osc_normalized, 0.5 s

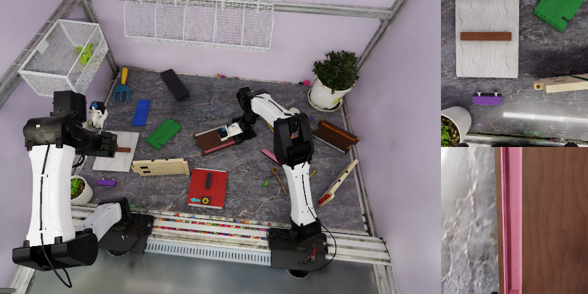R 382 -71 18, -16 24 -96, 87 49 -3, 18. L 166 340 256, 37 7 -93, 5 -100 -6, 61. Camera -160 -30 888, 50 3 -87, 10 -100 2

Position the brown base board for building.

[0.018, -0.022, 0.004, -0.021, -0.007, -0.546, 1.00, 0.000, 0.000, 0.000, 0.000, 0.000, 0.000, -0.35]
